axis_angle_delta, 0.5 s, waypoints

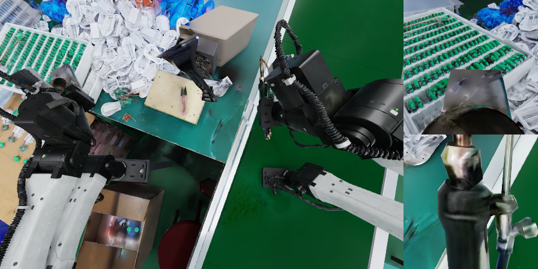R 202 -165 161, 43 7 -90, 17 -99 0, 32. L 232 417 162, 75 60 -27, 62 -78 -2, 56. Camera 51 0 552, 17 3 -99, 5 -100 -2

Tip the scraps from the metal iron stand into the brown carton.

right position: 0.0 0.0 0.0; rotation: -0.83 0.55 -0.02 0.1; gripper: 0.0
left position: 1.2 -6.9 1.7; rotation: 0.08 -0.22 -0.97 12.3; gripper: 1.5
